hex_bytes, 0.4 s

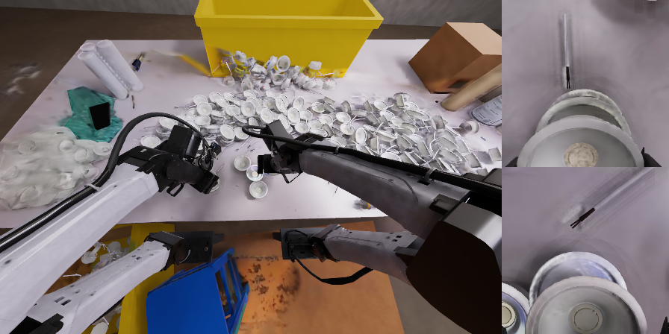R 94 501 228, -3 96 29, 100 2 4, 91. L -152 477 171, 14 96 23, 83 2 -55, 68. Camera 557, 1 91 41, 100 -1 0

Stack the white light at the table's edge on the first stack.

7FF80280780480480E33E7FD8028077F87EF7FA000
